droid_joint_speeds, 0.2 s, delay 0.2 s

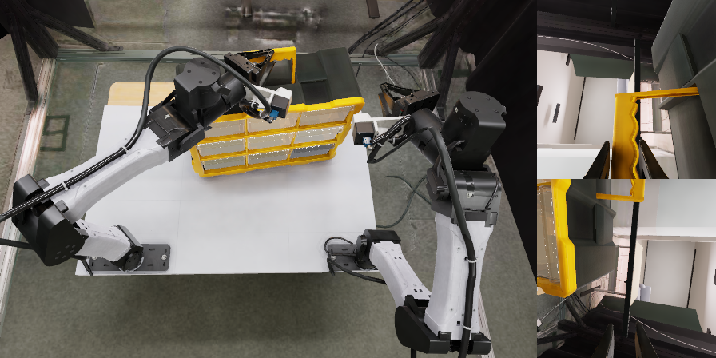R joints -2 48 76 -48 -23 -96, 248 -249 401, 88 37 -30, 29 9 95, 16. L joints -46 83 72 6 -2 83, 339 -33 373, 72 -69 -8, -13 -3 -99, 23. Camera -127 1 934, 35 -5 -93, -1 -100 5

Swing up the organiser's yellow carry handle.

[-0.01, 0.00, 0.00, 0.00, 0.00, 0.00, 0.82, -0.09, -0.05, -0.05, 0.03, -0.11, 0.00, 0.80]
